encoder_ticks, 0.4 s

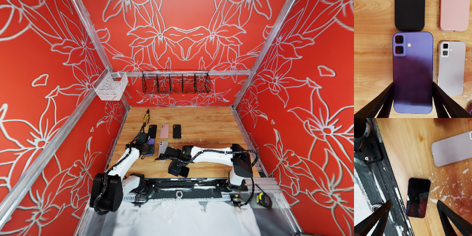R joints 75 102 77 -47 -2 0, 103 79 88, 6 30 -95, 96 -27 -3, 93. L joints -7 63 33 -38 -2 -10, 233 273 55, 38 -3 -92, 2 -100 4, 71. Camera -142 51 867, 65 0 -76, -1 -100 -1
2904,3207,2920,1512,2028,2051,93,1968,2770,2428,1614,2026,1937,71

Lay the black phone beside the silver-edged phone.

2897,3234,2900,1491,2056,2102,94,1974,2781,2411,1640,2009,1956,59
